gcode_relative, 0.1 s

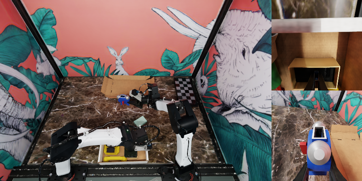R 416 -25 114, 21 92 -32, 97 -17 17, 32. L 111 -48 31, 0 -14 -99, -100 -1 0, 8. Camera -126 -58 870, 64 -1 -77, -1 -100 0

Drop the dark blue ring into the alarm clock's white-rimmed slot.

T1 G91 G1 X0.0 Y0.0 Z0.0 A0.0 B0.0 C0.0 S10.1
T2 G91 G1 X-0.2 Y0.1 Z7.9 A0.0 B0.0 C0.0 S3.7
